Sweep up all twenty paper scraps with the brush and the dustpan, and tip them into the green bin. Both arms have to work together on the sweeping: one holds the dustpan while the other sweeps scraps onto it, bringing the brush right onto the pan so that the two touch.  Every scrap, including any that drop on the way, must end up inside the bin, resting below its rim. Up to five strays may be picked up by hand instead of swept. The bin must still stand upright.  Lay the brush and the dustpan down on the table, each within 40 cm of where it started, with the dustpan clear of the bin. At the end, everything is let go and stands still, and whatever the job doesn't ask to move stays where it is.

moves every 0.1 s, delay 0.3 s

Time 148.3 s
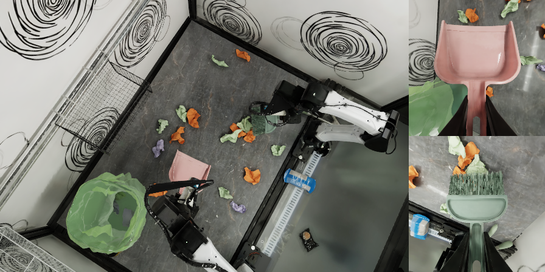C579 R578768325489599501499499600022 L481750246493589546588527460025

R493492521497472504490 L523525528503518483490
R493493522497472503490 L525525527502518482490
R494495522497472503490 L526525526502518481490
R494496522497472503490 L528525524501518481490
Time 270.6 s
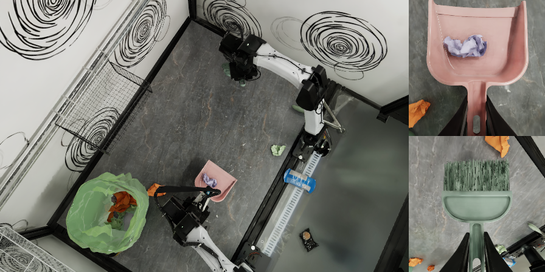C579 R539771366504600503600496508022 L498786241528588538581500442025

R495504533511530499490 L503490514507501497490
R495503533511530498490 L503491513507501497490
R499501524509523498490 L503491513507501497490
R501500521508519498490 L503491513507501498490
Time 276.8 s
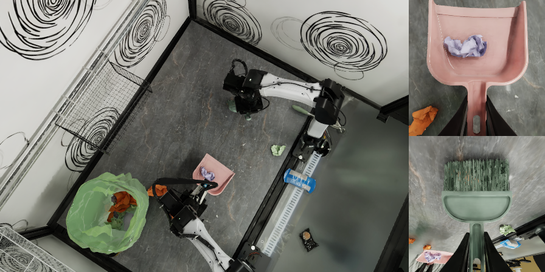C579 R545779328504598483599498512022 L497786247528588539581500442025

R504495449495503502490 L502497504
R504495449495503502490 L502497504
R502486457495503502490 L502496503
R501477466495504502490 L502497503
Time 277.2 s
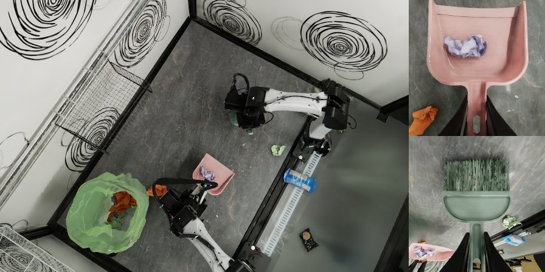C579 R547779313505598482599498514022 L497786247528588539581500442025

R500466484496503502490 L502497503
R499456496497501502490 L502497503
R503459506499495502490 L502497503
R510467512501489501490 L502497503
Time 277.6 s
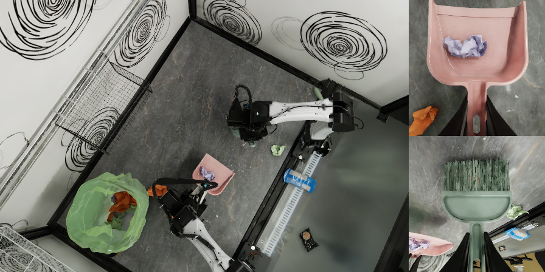C579 R548777302504598482599499513022 L496786247528588539581500442025

R520484516502481499490 L502497503
R524493517503475499490 L501497502
R523496517503471501490 L500498502
R522498517503469502490 L500498501
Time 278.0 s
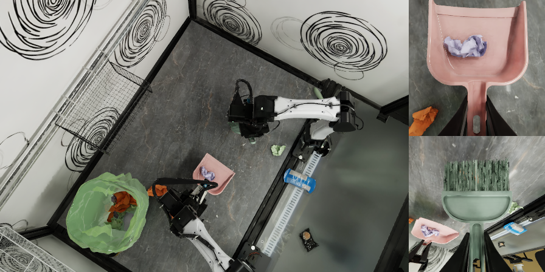C579 R547767305502599483599501516022 L497785247529587540581500441025

R520499517503468502490 L500498501
R518499517503467502490
R517499518502466502490
R517498518502466502490
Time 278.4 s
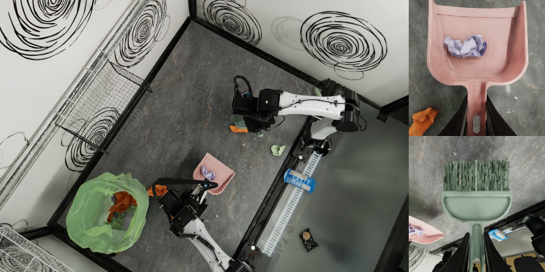C579 R553766312504599489593500538022 L497785247529587540581500441025

R518498519500466502490
R518498518499465502490
R518498518499465501490
R517498517498465501490
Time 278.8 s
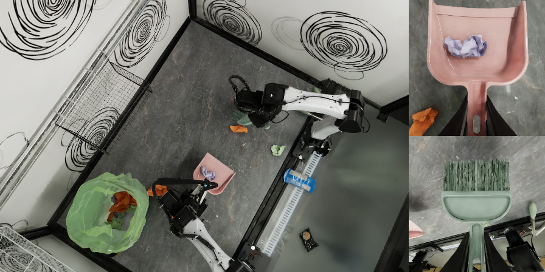C579 R557767319505600494578500562022 L497785247529587540581500441025

R517498516498465501490
R517498516498465501490
R517498515498464500490
R517498515498464500490
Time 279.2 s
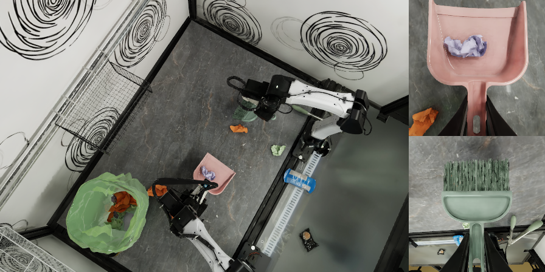C579 R562767327505600496558500582022 L497785247530587540581500441025

R517499515497464499490
R518499515497465498490
R517499515497465498490
R515499513497467498490
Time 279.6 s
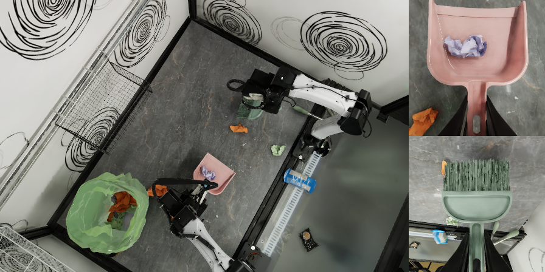C579 R566767334506600499532499595022 L497785247530587540581500441025

R511500508497473499490
R509500505497476499490
R507500504497480500490
R506500504498482500490
